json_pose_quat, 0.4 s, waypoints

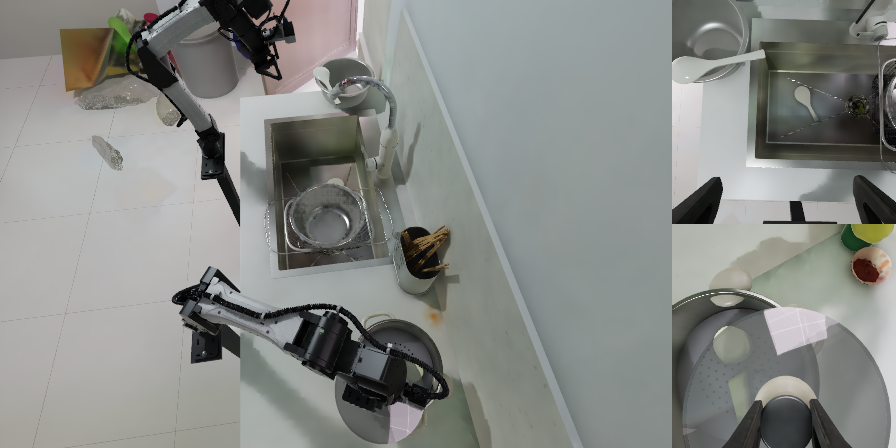R 428 -567 479, 45 -26 -85, -51 -86 0, 34. L 281 358 539, 49 0 -87, 2 -100 1, 94. Camera 324 -612 1245, 7 49 -87, 99 -14 0
{"right": {"position": [0.428, -0.567, 0.479], "rotation": [0.072, 0.929, -0.252, 0.260], "gripper": 0.034}, "left": {"position": [0.281, 0.358, 0.539], "rotation": [0.002, 0.968, 0.012, 0.251], "gripper": 0.094}}

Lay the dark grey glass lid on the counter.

{"right": {"position": [0.391, -0.612, 0.489], "rotation": [0.073, 0.925, -0.244, 0.281], "gripper": 0.000}}
